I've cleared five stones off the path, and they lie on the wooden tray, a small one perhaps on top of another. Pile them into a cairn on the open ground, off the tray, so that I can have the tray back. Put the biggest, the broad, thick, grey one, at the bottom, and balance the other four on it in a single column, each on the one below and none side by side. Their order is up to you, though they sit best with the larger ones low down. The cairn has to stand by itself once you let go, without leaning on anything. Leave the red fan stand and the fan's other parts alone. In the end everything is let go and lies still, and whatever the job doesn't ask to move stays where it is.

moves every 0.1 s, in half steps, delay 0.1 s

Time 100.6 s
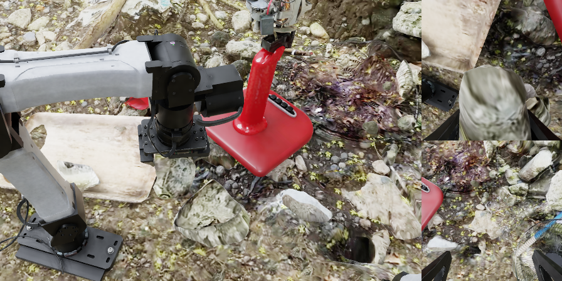C552 R605621363512588547597501474095 L487655360492599513598506517070

L539474464504484494490
L544474462505486496490
L544474462504490494490
L525472479503488495490
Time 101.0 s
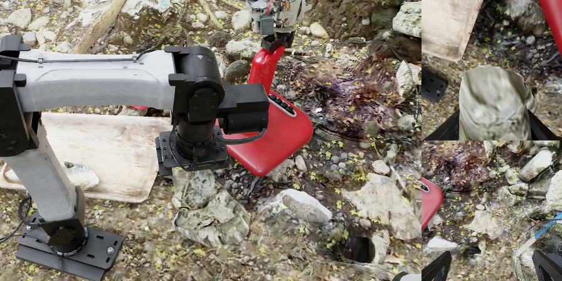C552 R605621363512588547597501474095 L495655354491599514598506521070

L513482487503490495490
L510488491503492497490
L511494488503494497490
L513496489503496497490
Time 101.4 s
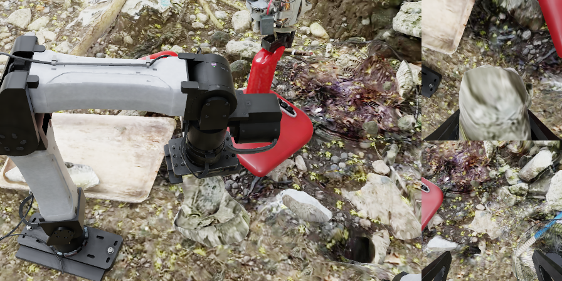C552 R605621363512588547597501474095 L497657353490598514597506524070

L512494492503496495490
L510494492503496495490
L508496491
L506498492
